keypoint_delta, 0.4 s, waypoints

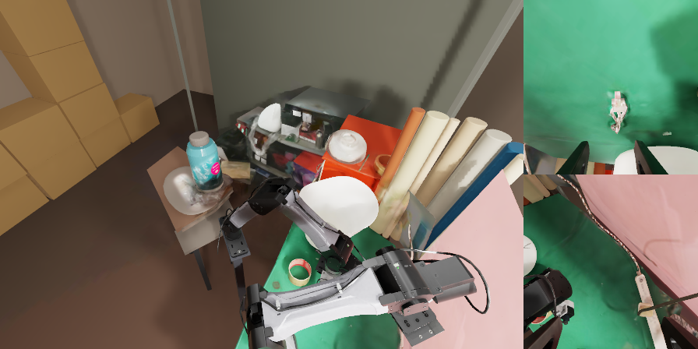R 311 584 193, 41 89 18, 36 3 -93, 92. L 253 849 386, 21 94 26, -84 3 54, 44. Camera 888, 0 69 73, 100 0 0

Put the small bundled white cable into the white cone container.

L497509499493497510499502503
